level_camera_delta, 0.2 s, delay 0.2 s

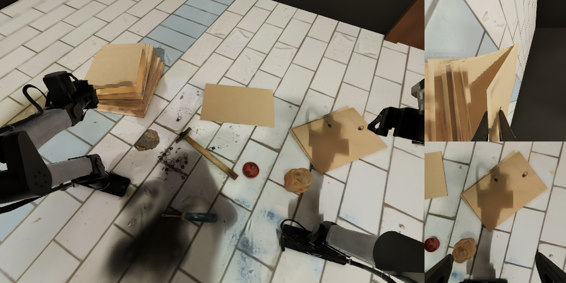R 456 415 253, 12 89 45, 96 0 -27, 92. L -458 586 539, -14 48 87, -7 -88 47, 10. Camera 721, 1 88 47, 100 -2 0

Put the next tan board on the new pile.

R500500500 L501441501527501503490
